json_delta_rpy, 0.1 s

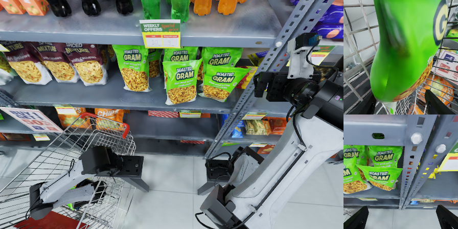R 190 -269 318, 85 0 -52, 2 -100 3, 95. L -22 520 -363, 41 70 -59, 18 57 80, 71. Camera -139 3 651, 51 2 -86, 5 -100 0

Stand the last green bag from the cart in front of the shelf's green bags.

{"left": {"position": {"x": -0.6, "y": -0.5, "z": -0.3}, "rotation": {"roll": -0.1, "pitch": 0.0, "yaw": 0.3}, "grip": 0.68}}
